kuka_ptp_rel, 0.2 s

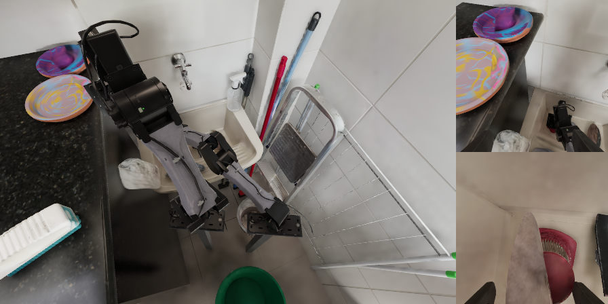R joints 52 165 136 -33 6 20, 403 336 119, 37 30 -88, 51 -86 -8, 67. L joints 42 73 130 -85 0 -1, 183 314 707, 65 59 -49, 67 -74 0, 69. Camera -182 39 1055, 51 1 -86, 6 -100 2

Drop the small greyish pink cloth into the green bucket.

R: PTP_REL {A1 0.00, A2 0.72, A3 0.68, A4 0.04, A5 0.07, A6 -0.03}
R: GRIP(66.7)
L: GRIP(69.3)
